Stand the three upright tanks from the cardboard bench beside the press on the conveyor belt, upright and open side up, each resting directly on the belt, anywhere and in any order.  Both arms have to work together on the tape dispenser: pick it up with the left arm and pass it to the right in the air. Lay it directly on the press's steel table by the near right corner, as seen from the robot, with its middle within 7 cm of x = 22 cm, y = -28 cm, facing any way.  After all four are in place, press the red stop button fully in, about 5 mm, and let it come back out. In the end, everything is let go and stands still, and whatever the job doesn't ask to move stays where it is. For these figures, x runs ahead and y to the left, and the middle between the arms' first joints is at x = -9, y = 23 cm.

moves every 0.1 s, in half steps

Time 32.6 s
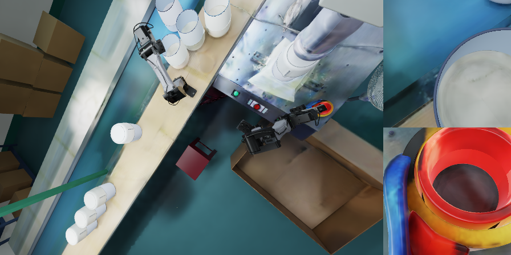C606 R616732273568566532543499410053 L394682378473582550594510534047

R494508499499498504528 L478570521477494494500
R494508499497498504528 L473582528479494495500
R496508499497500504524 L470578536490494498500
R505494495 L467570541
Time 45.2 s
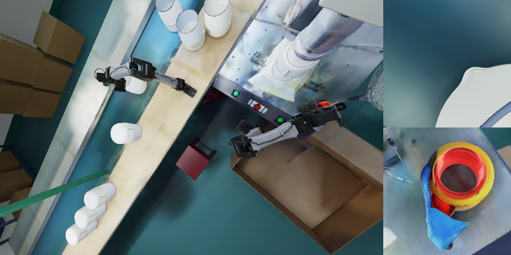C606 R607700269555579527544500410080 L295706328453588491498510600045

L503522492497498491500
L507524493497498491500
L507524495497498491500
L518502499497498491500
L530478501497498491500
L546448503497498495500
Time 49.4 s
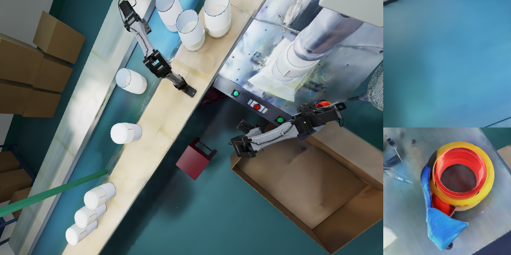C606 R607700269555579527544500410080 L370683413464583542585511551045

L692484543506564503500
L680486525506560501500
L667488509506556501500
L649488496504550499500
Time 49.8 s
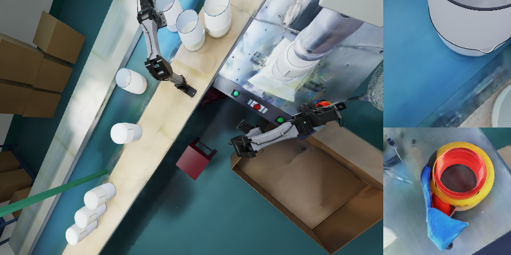C606 R607700269555579527544500410080 L400683419480583552597511520045

L628488486504544499500
L604488482504536499500
L578492478504528499500
L550494480504520499500
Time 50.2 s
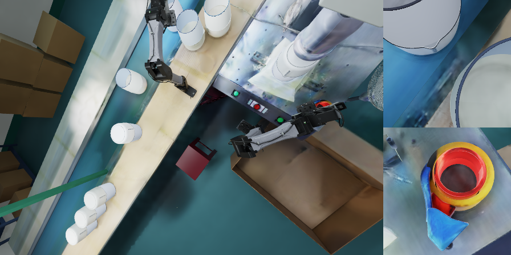C606 R607700269555579527544500410080 L417682418490582556599511502045

L525492482504512499500
L512490486504508499500
L510490489504506499500
L510490489505506497500
L508490489505506497500
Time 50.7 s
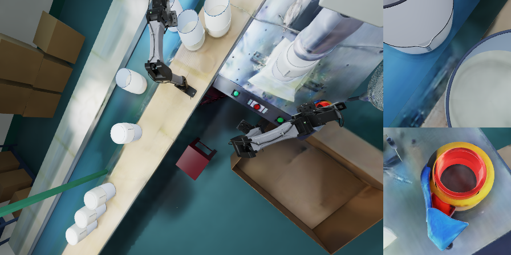C606 R607700269555579527544500410080 L418682417490582556599511500045

L508490489505506497500
L506490491
L507492495
L506498499
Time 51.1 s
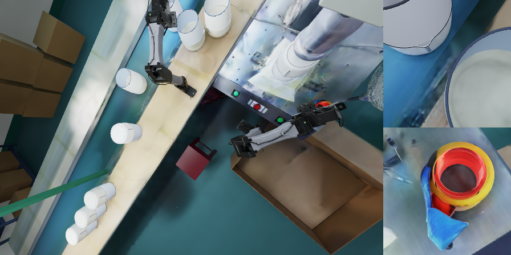C606 R607700269555579527544500410080 L419681416491581558599511499045

L504502503
hold
hold
hold
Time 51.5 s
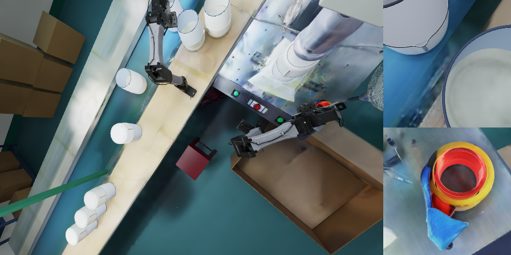C606 R607700269555579527544500410080 L419681415493582557599510498045

hold
L502522514492498501500
L502544525481498503500
L502568539477498502500
L501578547479498503500
L499546534490498500500
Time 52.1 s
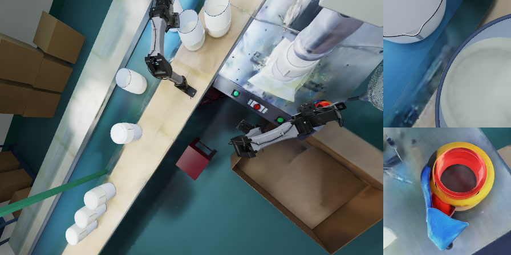C606 R607700269555579527544500410080 L419692420492588547599511497045

L497538534
L495542534
L494552538
L495542532
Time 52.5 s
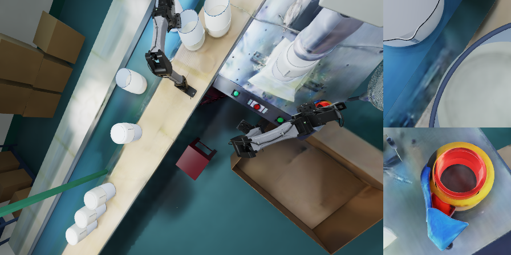C606 R607700269555579527544500410080 L420697423492588547599511496045

L495532532
L496526528
L494530527
L492534523
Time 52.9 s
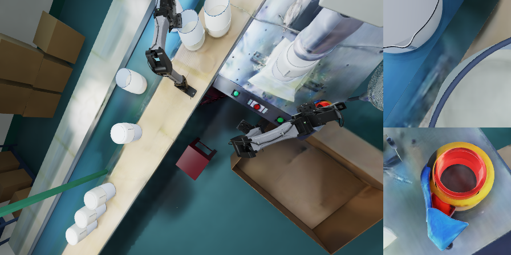C606 R607700269555579527544500410080 L420700425493587548599511496045

L493532521
L491528521
L491528521
L489528518
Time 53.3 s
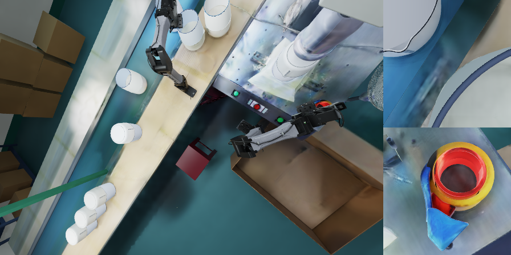C606 R607700269555579527544500410080 L420703427493587548599511495045

L490524515
L490518513
L490516511
L488516510
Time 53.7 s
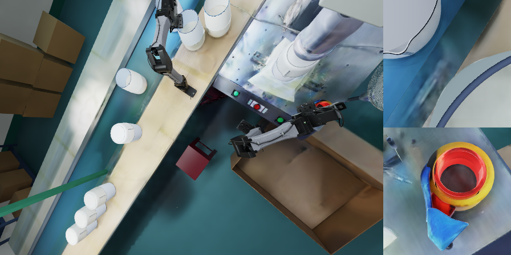C606 R607700269555579527544500410080 L420704428493587549599511495045

L489516508
L489516508
L491514505
L495506503
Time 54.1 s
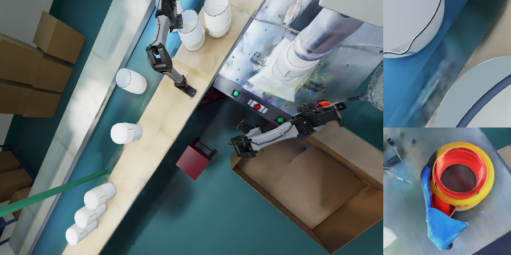C606 R607700269555579527544500410080 L419706429492588547599511496045

hold
hold
hold
L500500500500500500460
L500500500500500500460
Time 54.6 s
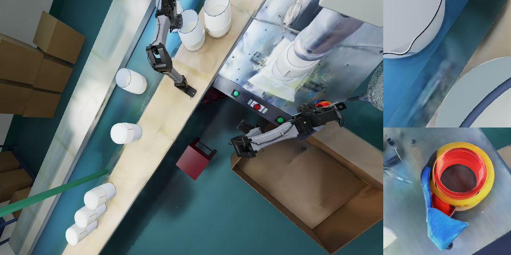C606 R607700269555579527544500410080 L419706429492588547599511497016

L500500500500500500476
L502500500500500500492
L502500500500500500492
L500500500500500500492
L500480500
L498458498
L491438494500498500492
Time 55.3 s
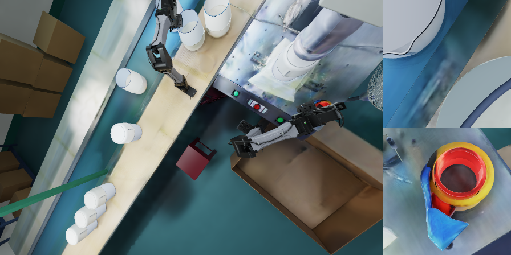C606 R607700269555579527544500410080 L419705429492588546599511496009

L484420487500494500492
L459422477504484499492
L442430468508474499492
L428446458508466499492
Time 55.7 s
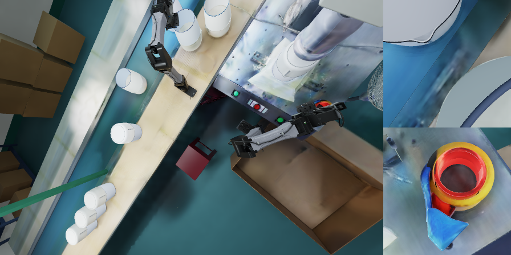C606 R607700269555579527544500410080 L412702426489591541599512502009

L425446449510462500492
L426444445514460500492
L426448442514458500492
L427454440512458502492
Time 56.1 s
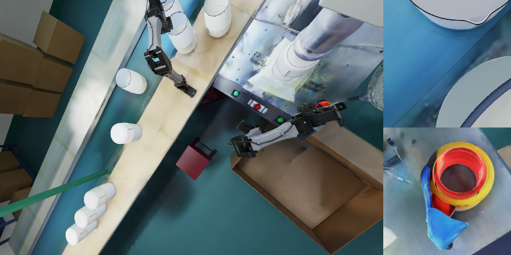C606 R607700269555579527544500410080 L400700419482591538598511519009

L426458442512456502492
L424460441512456502492
L426458442512456502492
L427458440512454504492
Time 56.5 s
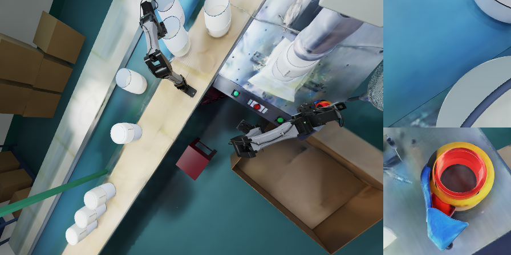C606 R607700269555579527544500410080 L388700411475591533592512538009

L429458440512454504492
L429460438512454504492
L429460436512452504492
L429460436511452506492
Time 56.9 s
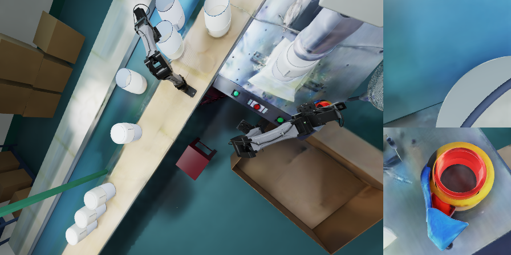C606 R607700269555579527544500410080 L376699404468591527582512556009

L431460436511450506492
L433460437511450508492
L433460437511450508492
L431460438511448508492
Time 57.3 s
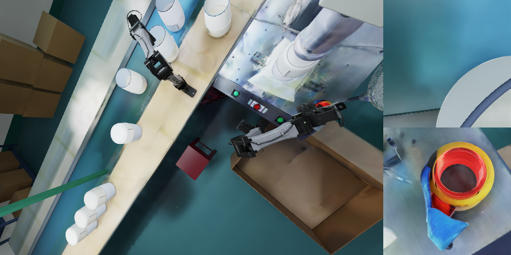C606 R607700269555579527544500410080 L365700395463591518567512573009

L429458440511448510492
L428458442511448510492
L425458447508448511492
L422458453508446511492
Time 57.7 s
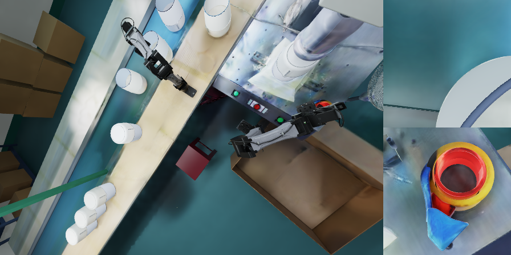C606 R607700269555579527544500410080 L354700385460591508547513587009

L418456454508446511492
L419458452510444514492
L419462450508444513492
L426470456508448513492
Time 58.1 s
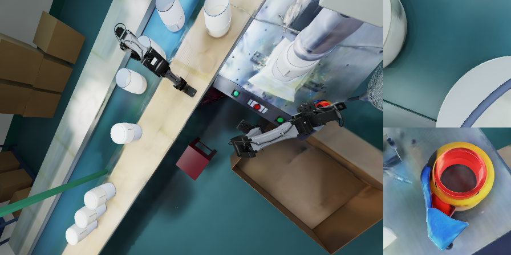C606 R607700269555579527544500410080 L342701378459591498524513596009

L433474463506454513492
L444474471506460515492
L460466483505472517492
L463462488507476517492
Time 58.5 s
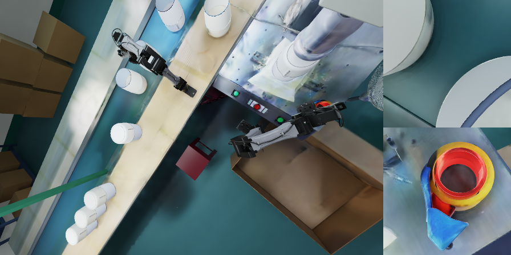C606 R607700269555579527544500410080 L336704374461592490510514598009

L461460490507478517492
L458460487507476517492
L459460489507478517492
L463460490507480519492
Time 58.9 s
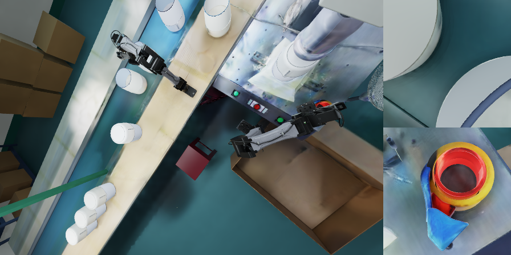C606 R607700269555579527544500410080 L333705372462592489503514599009

L463460490505480519492
L461462492505480519492
L459464491505480519492
L465464490505482519492
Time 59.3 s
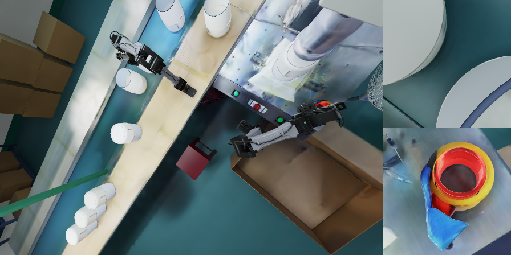C606 R607700269555579527544500410080 L331706371463592488499513599009

L469462493503484519492
L470462495503486519492
L470462495503488519492
L472462496503488519492
